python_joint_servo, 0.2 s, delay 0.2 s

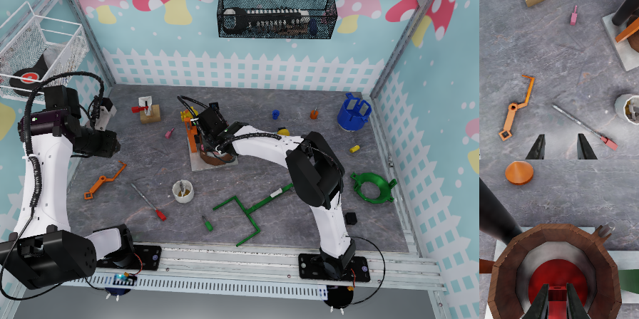R joints 52 118 91 -25 24 29, 383 66 105, 66 18 -73, 26 -97 0, 16. L joints 16 62 70 -72 12 21, 238 337 229, 48 -7 -87, -14 -99 1, 27. Camera -198 -32 845, 56 2 -83, 5 -100 1
right.servo_j([0.901, 2.063, 1.587, -0.441, 0.424, 0.497])
right.gripper.move(0.016)
left.servo_j([0.284, 1.075, 1.229, -1.249, 0.210, 0.370])
left.gripper.move(0.027)

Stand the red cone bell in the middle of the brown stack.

right.servo_j([0.896, 2.081, 1.581, -0.391, 0.438, 0.489])
right.gripper.move(0.000)
left.gripper.move(0.028)
